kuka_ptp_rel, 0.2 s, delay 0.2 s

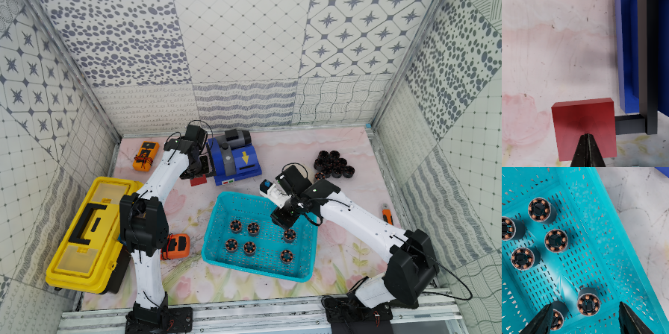R joints 37 86 71 -53 -6 -11, 270 -87 148, 21 30 -93, 75 -66 -4, 61. L joints -16 121 109 -61 -8 -22, 466 198 114, 29 5 -96, 13 -99 -1, 2. Camera -108 22 995, 56 -2 -83, -6 -100 -1

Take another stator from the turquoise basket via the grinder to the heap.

R: PTP_REL {A1 3.37, A2 1.77, A3 -1.61, A4 3.05, A5 -0.67, A6 -0.75}
R: GRIP(60.8)
L: GRIP(1.9)
